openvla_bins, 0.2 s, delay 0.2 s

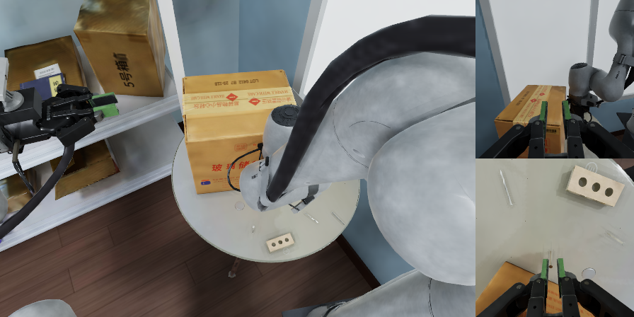R 98 108 860, 0 56 83, -76 54 -36, 16. L -236 -100 560, 95 -25 17, 31 80 -51, 25. Camera 838, 1 -55 -84

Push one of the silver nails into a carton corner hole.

128 128 128 128 128 127 46 128 128 128 128 128 128 71
